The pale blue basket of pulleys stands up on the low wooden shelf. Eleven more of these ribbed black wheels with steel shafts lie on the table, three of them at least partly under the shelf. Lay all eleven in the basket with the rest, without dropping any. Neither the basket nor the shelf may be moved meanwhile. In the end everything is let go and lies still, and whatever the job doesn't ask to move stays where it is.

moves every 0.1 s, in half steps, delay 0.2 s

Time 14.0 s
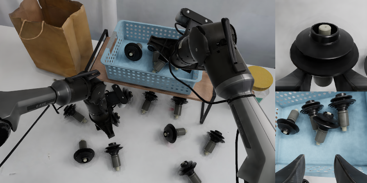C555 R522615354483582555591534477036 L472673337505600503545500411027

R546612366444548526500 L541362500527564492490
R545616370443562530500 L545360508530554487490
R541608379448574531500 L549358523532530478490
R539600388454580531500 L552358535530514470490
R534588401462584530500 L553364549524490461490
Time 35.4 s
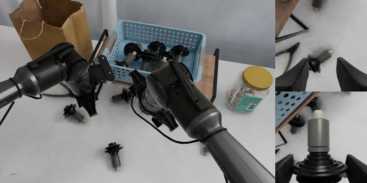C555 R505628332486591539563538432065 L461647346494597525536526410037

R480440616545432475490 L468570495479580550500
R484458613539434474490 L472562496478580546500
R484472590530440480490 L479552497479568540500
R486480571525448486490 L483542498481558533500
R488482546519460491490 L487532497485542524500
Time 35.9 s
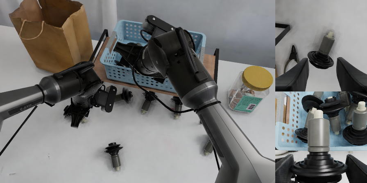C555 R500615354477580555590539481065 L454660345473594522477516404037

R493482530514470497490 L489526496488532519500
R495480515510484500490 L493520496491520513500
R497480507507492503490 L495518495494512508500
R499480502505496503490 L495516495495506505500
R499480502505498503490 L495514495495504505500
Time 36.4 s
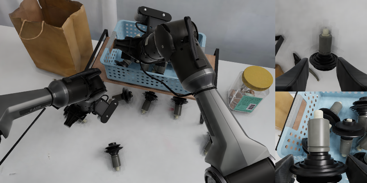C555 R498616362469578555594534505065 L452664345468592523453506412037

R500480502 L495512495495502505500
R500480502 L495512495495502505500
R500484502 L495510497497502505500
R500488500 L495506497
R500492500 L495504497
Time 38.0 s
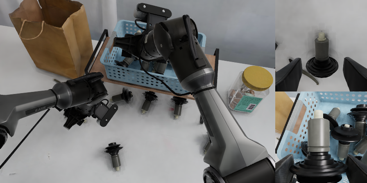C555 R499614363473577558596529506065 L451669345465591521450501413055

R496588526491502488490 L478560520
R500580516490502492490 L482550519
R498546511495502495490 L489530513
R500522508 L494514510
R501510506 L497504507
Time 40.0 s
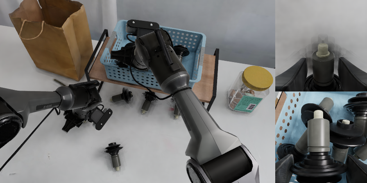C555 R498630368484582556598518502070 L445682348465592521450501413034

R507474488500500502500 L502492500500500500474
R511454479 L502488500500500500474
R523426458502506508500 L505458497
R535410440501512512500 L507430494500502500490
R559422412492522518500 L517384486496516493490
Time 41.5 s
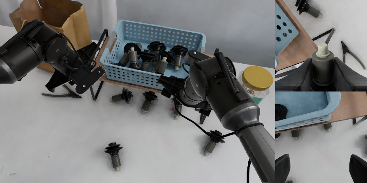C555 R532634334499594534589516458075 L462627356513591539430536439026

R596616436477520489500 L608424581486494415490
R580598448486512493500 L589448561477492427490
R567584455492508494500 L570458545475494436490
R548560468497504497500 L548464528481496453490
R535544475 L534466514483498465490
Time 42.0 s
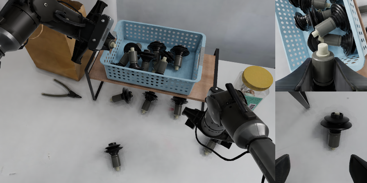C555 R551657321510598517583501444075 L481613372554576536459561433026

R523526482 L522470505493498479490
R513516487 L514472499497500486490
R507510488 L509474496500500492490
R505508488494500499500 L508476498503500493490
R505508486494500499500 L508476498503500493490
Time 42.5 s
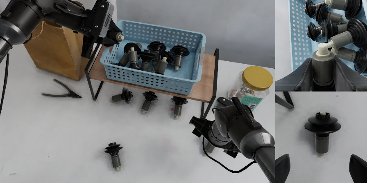C555 R555663319511598519582501443075 L485612375565570530470560426026

R507508486494500499500 L508476498503500493490
R505508486494500499500 L506480499503500495490
R504504491 L504486499
R501504494 L501492498
R501502494 L501494498
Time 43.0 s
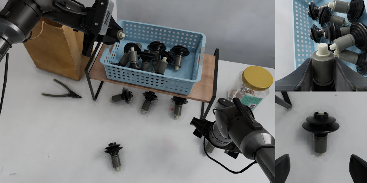C555 R556663318511598518582501443075 L486610375566568531471561426026

R499502496 L501496498
L501496498
L500496498
hold
hold
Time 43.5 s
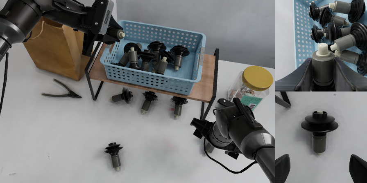C555 R556663318512598517582500443075 L486610375567568531472561426026

R500508502500500500481 L515498492498498499490
R501514504500500500481 L532500486494496499490
R503526505500502500490 L564504475488492501490
R504536509 L588506465486490503490
R508548515 L611518457482486504490
R509556519 L620530453481482505490
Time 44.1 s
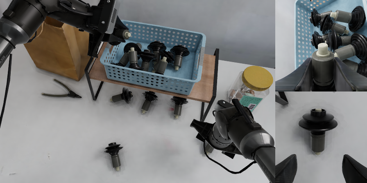C555 R556665317512598515582499443057 L492608372567568530475559423026

R510560518 L609558464481484509490
R509558519 L593580478482488510490
R508550517 L557592497487492513490
R506542517 L527594510489494513490
R505526513 L508562515496496509490
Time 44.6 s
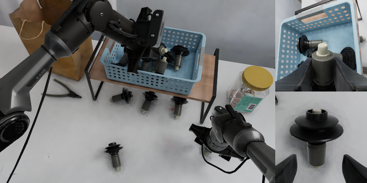C555 R558676318512598515582499443057 L515615362562574526478548415026

R502514510 L501536512499496506490
R502506508 L500520510
R501504506 L500514510
R501504506 L500514508
R501504506 L500514508
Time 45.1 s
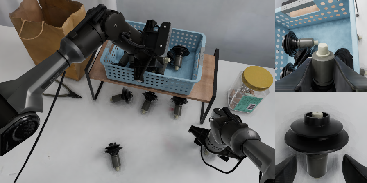C555 R558680319512598515582499443057 L517623362558578524479543412026

R501504504 L501512506
R500504502 L501512504
L500508502
L500504500
hold
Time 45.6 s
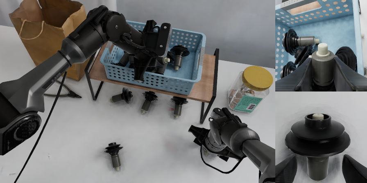C555 R558681320512598516582500443057 L516624363557578526479544413026

hold
R500498500500500500460 L500500500500502500514
R500498500500500500460 L500500498500500500512
R500496500500500500460 L500498498500500500509
R500496500500500500476
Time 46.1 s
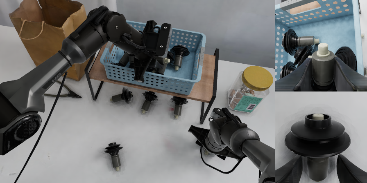C555 R558681320512598516582500443034 L517624363557578526479544413032

R500494500500500500476 L493488497
R500492500500500500476 L489480496
R500468500 L481458488502502500500
R500444498 L471438480506504499500
R497402507508520506490 L455440451508512506500
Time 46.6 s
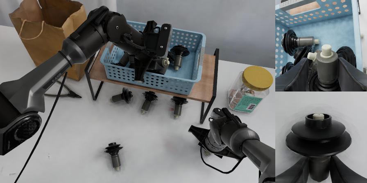C555 R558681320512598516582500443026 L517624363557578525479544413037

R494370518513536513490 L442456428512518516500
R491352531522558524490 L435508407507526531500
R488346536526572533490 L437552398503532540500
R483342541530578540490 L445586398498536544500
R476336547533578545490 L448602403496536544500
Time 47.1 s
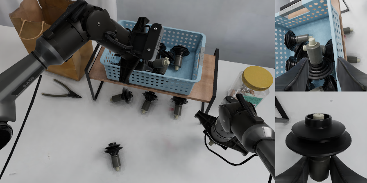C555 R558662322509598519568508427026 L508616352554580525467548418037

R466332555534568549490 L450606409494536543500
R459330561537560551490 L451604413492536543500
R447338572536548555490 L449600415491538541500
R435344581537542559490 L445600414491538541500
R421362593531538569490 L440598412491542541500
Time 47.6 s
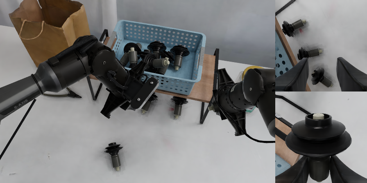C555 R554633334495592538518539409026 L498636333533594511437531429037

R409384602522536577490 L438596414493544539500
R408412596511532580490 L442586421496546534500
R412428589502530580490 L446576431499548529500
R427442567496524571490 L458558446501544522500
R440452549494520559490 L465546457502540516500
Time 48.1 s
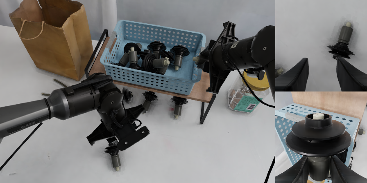C555 R540611355471577557470549418026 L487656316510600500414509449037

R456460529494512545490 L475530471503530512500
R467462518496508534490 L478520478502524508500
R479468507501502520490 L485510487501514506500
R486470501503500512490 L488504493499508504500
R489472496505498505490 L491500496499504504500
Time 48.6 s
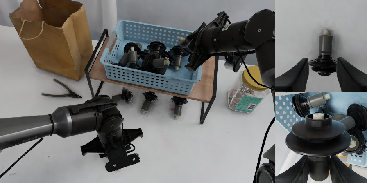C555 R531608365455568558445530422026 L482664309502600500405502470037

R491472496505498505490 L491500496
R491472496505498505490 L491500496
R491472496505498503490 L491500496
R493476496 L491500496
R495482497 L493500497
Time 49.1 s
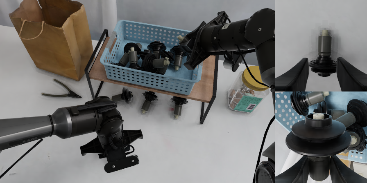C555 R531607365454567558444528422026 L482664309501600501404501471037

R495490497 L495500497
R495492497 L495500497
R498496499 L495500497
R498496499 L495500497
R498496499
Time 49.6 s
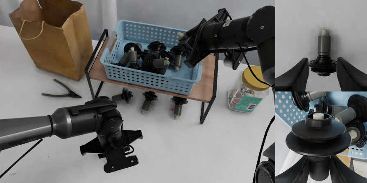C555 R530605365453566558444529422026 L482664309501600501404501472037

hold
hold
hold
hold
hold
hold
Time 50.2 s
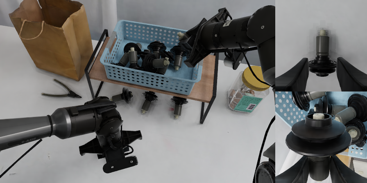C555 R530605365453566559444529422026 L481664309500600500404501472037

R499514504498500500490 L500510500502502501519
R498526509494500501490 L501518498506502501519
R494558516488502501490 L503536497508502500509
R489588523482502500490 L506552501510502500500
R486618526475502498490 L510566506508500498500
R488634526470502497490 L506578509
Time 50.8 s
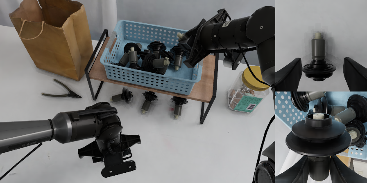C555 R530607365453567557444527422026 L480667307498600502403499474055

R494624520474502496490 L506574509
R501606512480504494490 L506564507
R504570507489502496490 L506540507
R506542507493502497490 L505522505
R506526507 L505512505
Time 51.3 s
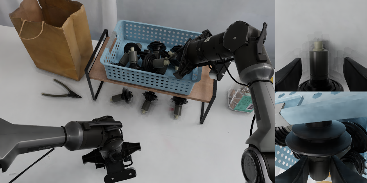C555 R527627368454576546444515419026 L480680308498600505403499476055

R503520505 L503510505
R503518503 L503510503
R503518503 L501510504
R503516503 L501508504
R503512503 L501504504
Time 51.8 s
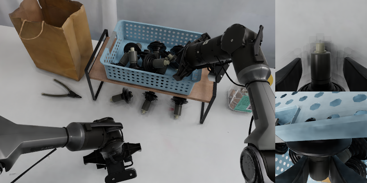C555 R527629368454576545443514419026 L481681308499600505403500475055

R502508501 L502502501
R502504501
hold
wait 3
R500500498500500500514 L500498500500500500460
R500498498500500500512 L500498500500500500460
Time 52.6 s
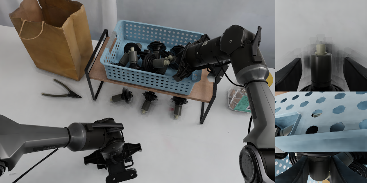C555 R527631369455577545443514419026 L481682308499600505403500475055

R500496498502500500510 L500498500500500500460
R501494496 L500496500500500500474
R505474488504498499500 L500496500500500500474
R510452481508496498500 L500494500500500500474
R515428459519484485500 L502474501
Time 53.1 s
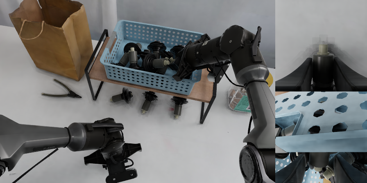C555 R528630369455577546443515419036 L481682308499600505403500475026

R522418437526472471500 L502452501
R526430418533456455500 L508418515505496497490
R525448408534446445500 L515390527511492493490
R517478408533440441500 L521368553521482487490
R508496412531436439500 L521358571529472485490
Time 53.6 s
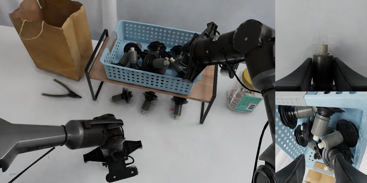C555 R530616360458574552462537416036 L482675309499600506404501474026

R492524422534434443500 L518354586534462480490
R477544427535430447500 L518352592536458477490
R466576442537432450500 L515354597536452471490
R460596454540434453500 L515354597535448467490
R465612475541446455500 L514356602534444461490
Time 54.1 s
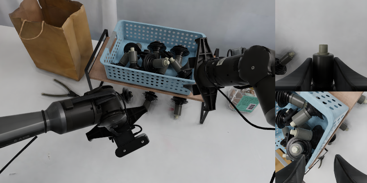C555 R529618343463578551520560423036 L488649324507596527412519456026

R473618492544460459500 L513358608535442457490
R487612505542476459500 L514368618532440451490
R499604513542486459500 L514382626531436447490
R507594513539494458500 L517402634523436443490
R515596511537498456500 L522414637523438439490
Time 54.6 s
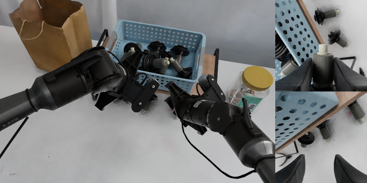C555 R523642337468573560560565453036 L492623346516584552444552435026

R520590506535500450500 L526426634517442432490
R523584503534500445500 L525434630514444429490
R531576499533502439500 L524442618507448424490
R532570496532502435500 L523446606502450421490
R532560495531502431500 L521454588498456422490
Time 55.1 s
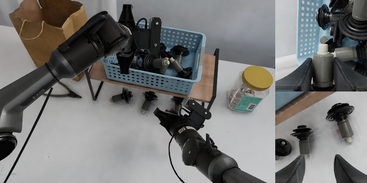C555 R525661338488563577581551471036 L497611373520570569501570429026

R531554493531502431500 L520456573494460423490
R528540489526502436500 L517460555494470433490
R524532488522502443500 L515460544496476441490
R518520488515502457500 L511462530498484455490
R516514488509502467500 L509462522500488465490
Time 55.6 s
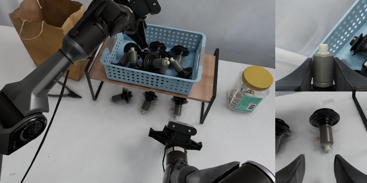C555 R530673338512545589597516479036 L501608390528563573552554434026

R512510491504502481500 L505464511503494477490
R510508491502502489500 L501468504505498486490
R509506494 L500470502506500490490
R507506494 L500470502506500492490
R509508494 L500468502506500492490
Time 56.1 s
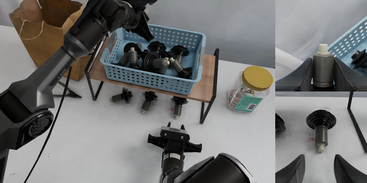C555 R531675337518536591598501480036 L502608394531560573564543437026

R509508494 L500468502506500492490
R507506494 L500472502506500492490
R503504495 L500478500505500495490
L500484498
L500490498
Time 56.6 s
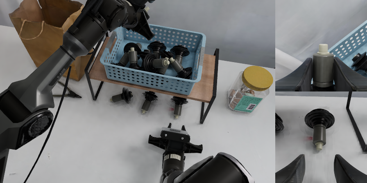C555 R531675336519536591598500480036 L502606394533558574565543438026

L500494498
hold
hold
hold
hold
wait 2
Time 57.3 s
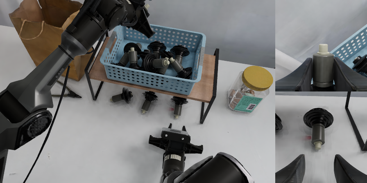C555 R532675336519537591598499479036 L502604394533557575566543438026

hold
hold
R501502512500500500520 L504514507
R501504522500500500520 L508524515
R502508545500498502510 L517550529502500500490
R505510565 L527574543
